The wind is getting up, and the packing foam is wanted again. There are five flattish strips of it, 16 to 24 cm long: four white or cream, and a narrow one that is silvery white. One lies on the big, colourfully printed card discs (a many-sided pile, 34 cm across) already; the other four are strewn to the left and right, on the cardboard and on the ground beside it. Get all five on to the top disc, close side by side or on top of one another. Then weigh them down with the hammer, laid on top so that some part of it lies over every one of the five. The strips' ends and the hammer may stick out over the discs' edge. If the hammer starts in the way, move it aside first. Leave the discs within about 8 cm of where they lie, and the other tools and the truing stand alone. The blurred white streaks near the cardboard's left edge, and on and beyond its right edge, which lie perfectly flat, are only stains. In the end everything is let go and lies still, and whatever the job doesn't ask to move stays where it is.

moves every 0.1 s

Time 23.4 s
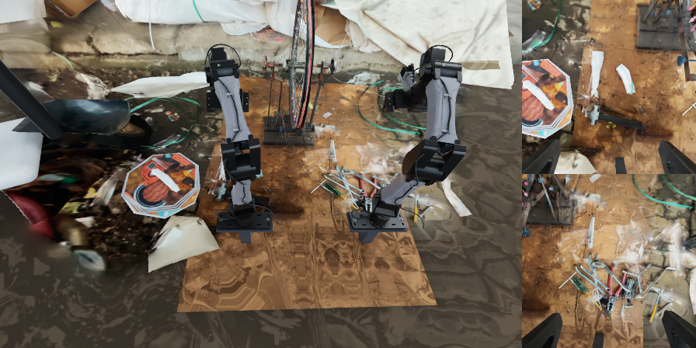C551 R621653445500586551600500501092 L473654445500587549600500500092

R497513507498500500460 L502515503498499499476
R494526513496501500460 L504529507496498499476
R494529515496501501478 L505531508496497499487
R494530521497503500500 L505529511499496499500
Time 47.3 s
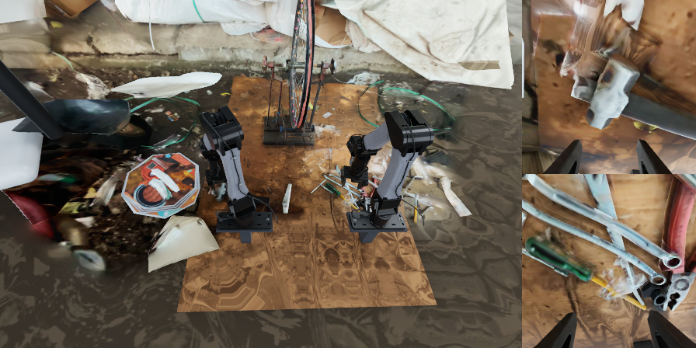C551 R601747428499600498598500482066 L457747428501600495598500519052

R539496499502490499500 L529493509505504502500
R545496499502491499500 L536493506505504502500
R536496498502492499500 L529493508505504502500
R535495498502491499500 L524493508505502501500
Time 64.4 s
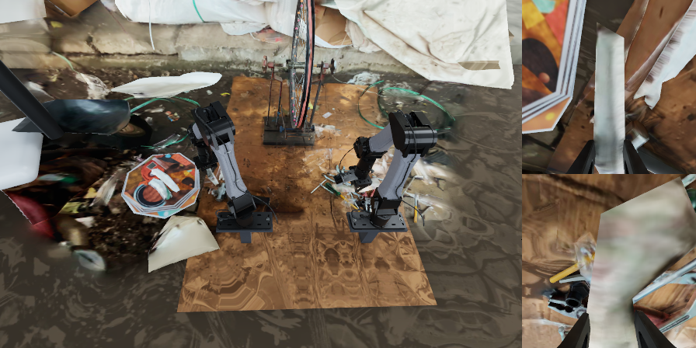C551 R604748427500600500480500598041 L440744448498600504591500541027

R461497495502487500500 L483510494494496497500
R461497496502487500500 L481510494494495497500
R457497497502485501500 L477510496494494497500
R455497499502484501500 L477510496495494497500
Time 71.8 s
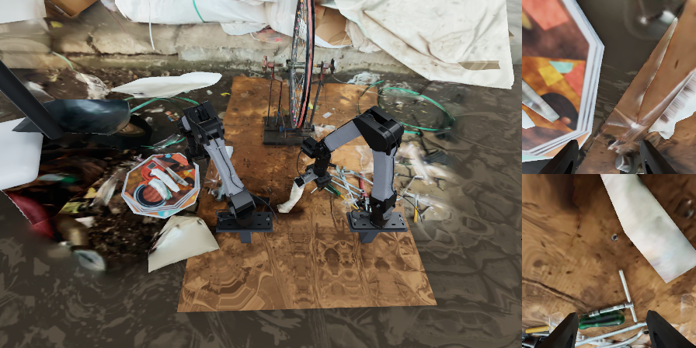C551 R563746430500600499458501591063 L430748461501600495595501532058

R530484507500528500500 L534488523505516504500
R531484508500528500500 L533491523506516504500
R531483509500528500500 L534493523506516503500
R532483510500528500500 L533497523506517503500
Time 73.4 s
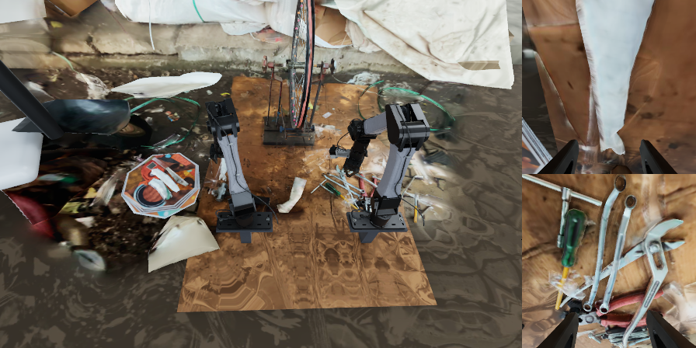C551 R603739445499600499549501587063 L454754471497600499600503493058

R512488509500511499500 L500500502
R511489508500510499500 L500499503
R512490508500510499500 L500499503
R512490508499510499500 L500499503
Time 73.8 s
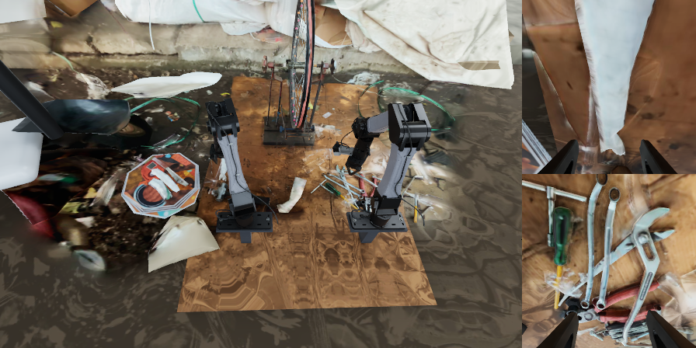C551 R606738446499600499556501583063 L454754470497600499600503493058

R511490508500509499500 L500498503
R510490508500509499500 L500498503
R511491507500509499500 L500498503
R509491507500508499500 L500499502
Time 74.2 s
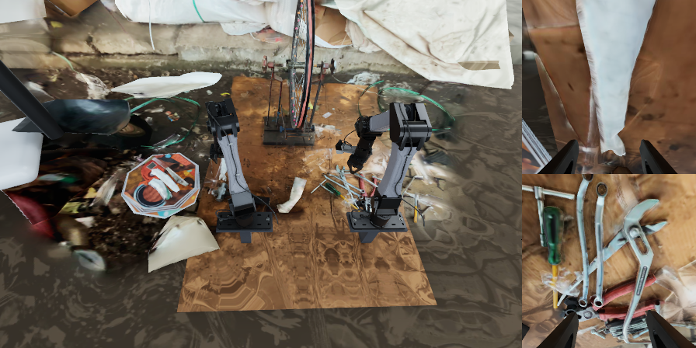C551 R608738447499600499561501579063 L454754471497600499600503493058

R506491507500506499500
R504491505500504499500
R503491504500504499500
R503491504500503499500
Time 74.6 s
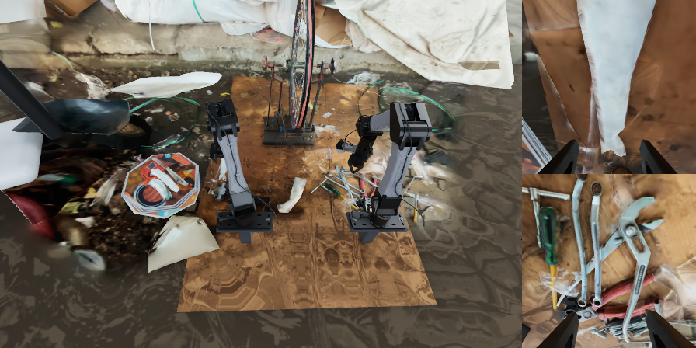C551 R609738448499600499562501578063 L454754471497600500600503493058

R503491504500503499500
R503493504
R503495502
R502497500
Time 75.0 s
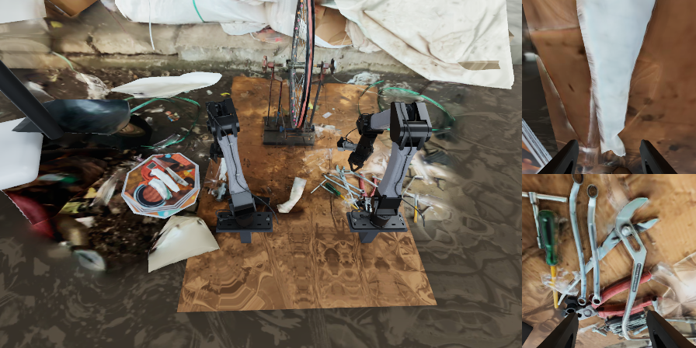C551 R609736449499600499564501577063 L454754471497600500600503493058

R502498500
R501498501
R501498502
R501498502
R501498502
R501498502
R500498502
R500499502
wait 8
L500511501
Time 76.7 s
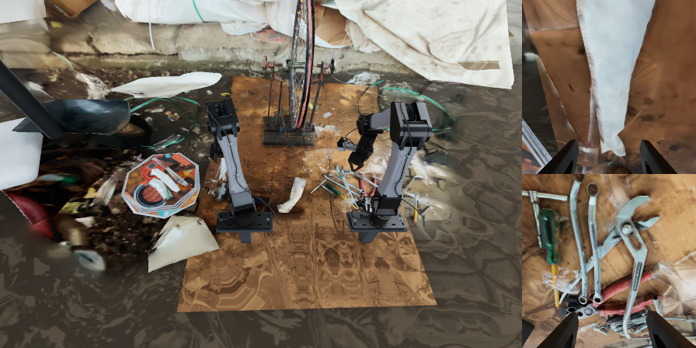C551 R609736448499600498564502577063 L454754471497600500600503493058

L500522502
L500527503
L500525505
L498517507503500501500
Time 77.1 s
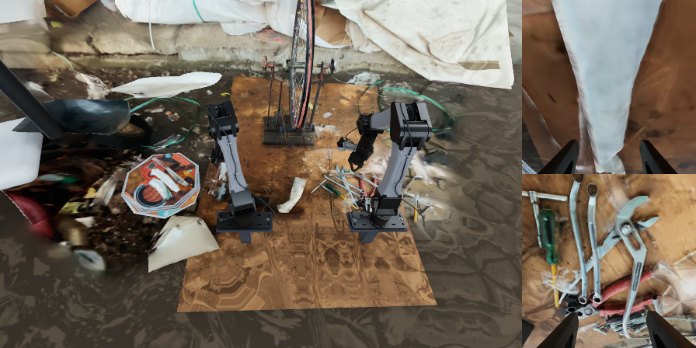C551 R609736448499600499564501577063 L455762470498600496600502492058

L497512510505500501500
L497509509504500501500
L498508507503500501500
L498506505
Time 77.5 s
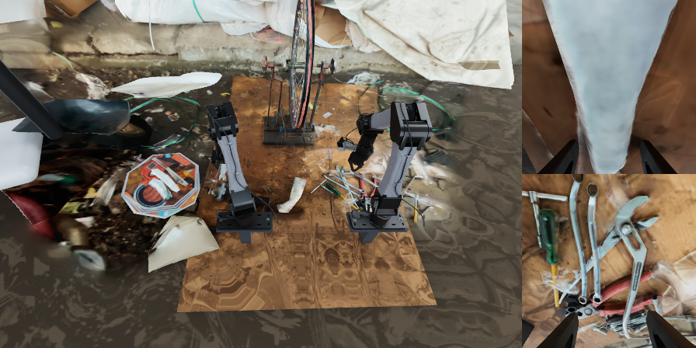C551 R609736448499600499564501577063 L454765471497600498600503492058

L499504504
L499504503
L499504503
L499504503502500500495
L499504503502500500495
L498504503502500500493
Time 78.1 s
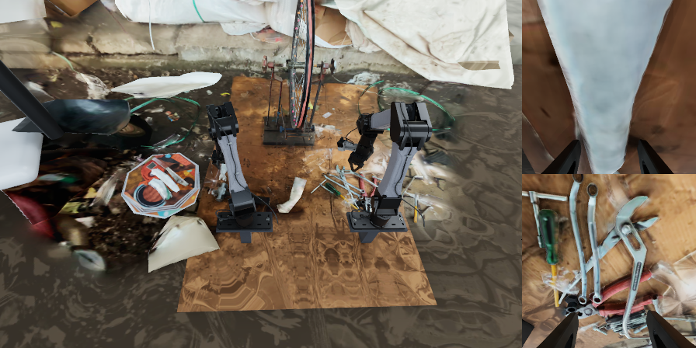C551 R609736449499600499564501577063 L455765471498600498600502492053

L497504503502499500493
L497504502502499501493
L496504503502499501493
L495503503502499501493
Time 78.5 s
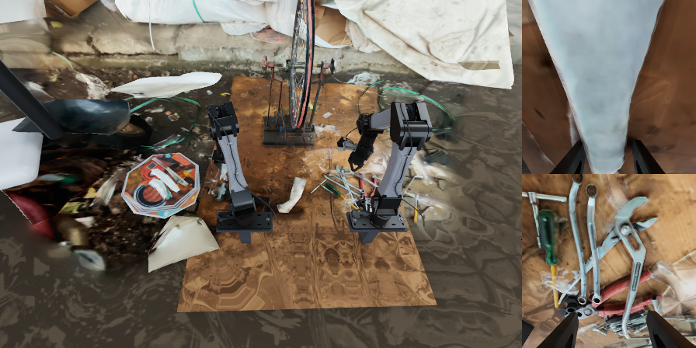C551 R609736449500600499564501577063 L456765471499600497600501491043

L495503503502499501493
L495503503502499502493
L494503503502499502493
L494503503502499503493
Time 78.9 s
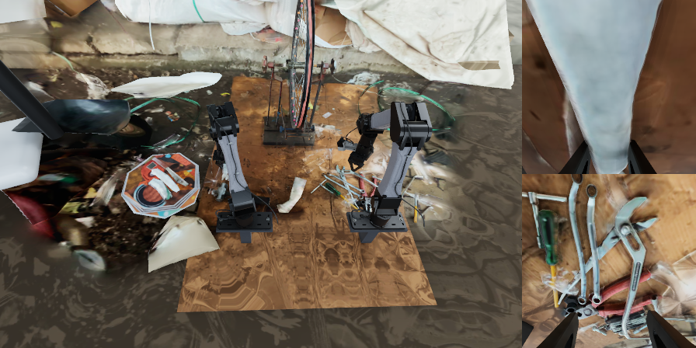C551 R609736449500600499564501577063 L457765471500600498600500491035

L493503503502499503493
L493503502502499503493
L493503502501499503493
L493503501501499503493
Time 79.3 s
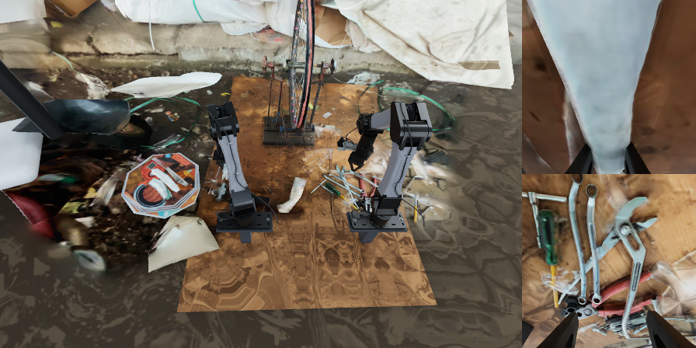C551 R609736449500600499564501577063 L457765471500600498600500491028

L492503501501499503495
L493503501501499503495
L493500501501499503506
L493498501501499503500
L493494501501499503500
L493490501501499503500
L493483501501499503500
L493477501501499503500
L493468501501499503500
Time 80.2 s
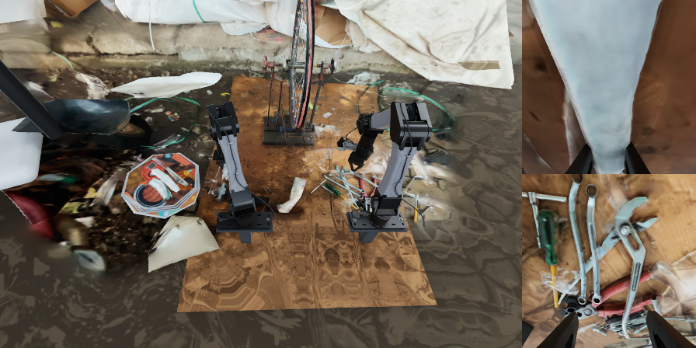C551 R609736449500600499564501577063 L456765471500600498600500491028

L493459501501499503500
L484453499502493502500
L477449496502487500500
L468451490500481499500
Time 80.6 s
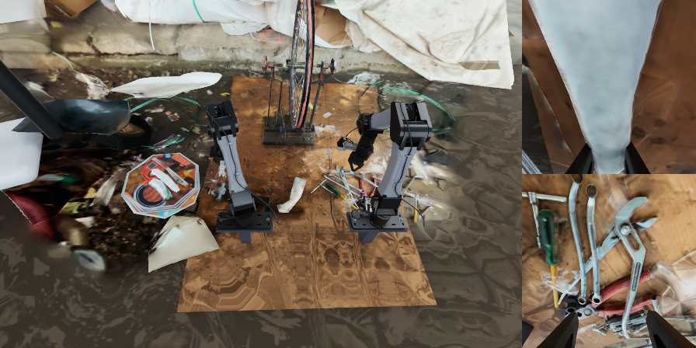C551 R609736449500600499564501577063 L451759473496600502600504497028

L465456486499479498500
L466462484498479497500
L468464482498480497500
L468467483498481497500
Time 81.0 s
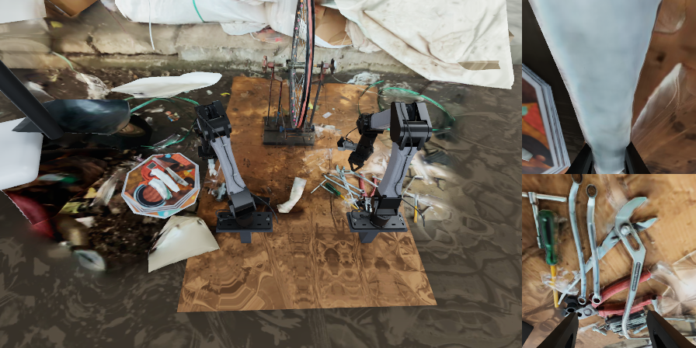C551 R609736449500600499564501577063 L438755471495600502598504518028

L468470483498482497500
L468474483498483496500
L469479481498483495500
L471487479497483494500
